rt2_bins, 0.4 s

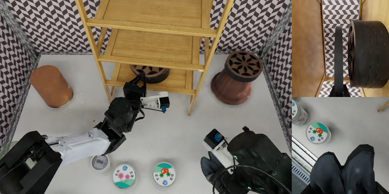R 120 -190 264, 31 28 -91, 66 -75 0, 73. L 428 13 240, 95 -30 3, 3 -1 -100, 9. Camera 2 -8 830, 51 1 -86, 1 -100 -1

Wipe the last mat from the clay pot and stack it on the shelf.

0 128 128 128 128 128 128 168 130 126 120 129 131 128 255
